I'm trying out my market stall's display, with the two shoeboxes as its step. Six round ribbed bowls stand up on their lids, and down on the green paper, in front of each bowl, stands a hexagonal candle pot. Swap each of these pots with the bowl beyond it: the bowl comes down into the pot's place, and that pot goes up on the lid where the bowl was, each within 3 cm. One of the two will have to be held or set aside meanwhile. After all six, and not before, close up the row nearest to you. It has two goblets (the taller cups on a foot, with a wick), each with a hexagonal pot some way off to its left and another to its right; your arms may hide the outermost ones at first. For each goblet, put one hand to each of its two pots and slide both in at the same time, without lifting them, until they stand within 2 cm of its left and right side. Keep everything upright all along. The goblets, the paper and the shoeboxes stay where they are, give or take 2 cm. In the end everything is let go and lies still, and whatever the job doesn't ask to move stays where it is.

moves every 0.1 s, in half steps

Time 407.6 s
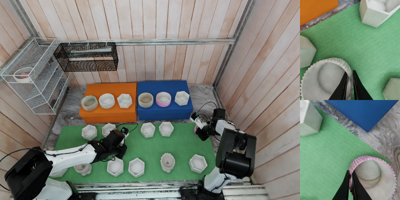C551 R570721361468588534578504562009 L463722338526586545587500451011

R501490499499500499505 L499492499
R501480499 L499480499
R501464499 L499464499
R501448501 L499448499
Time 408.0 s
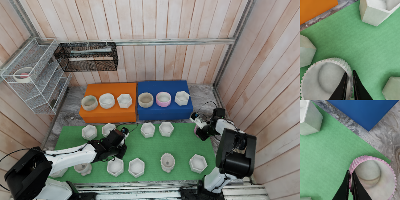C551 R570720360468590531578506562009 L463722337524587543587500450011

R502434504 L500434500
R502422510508500500500 L506420508504500496500
R502418513511500500500 L509416511507500493500
R502420510511500500500 L509418511508498494500
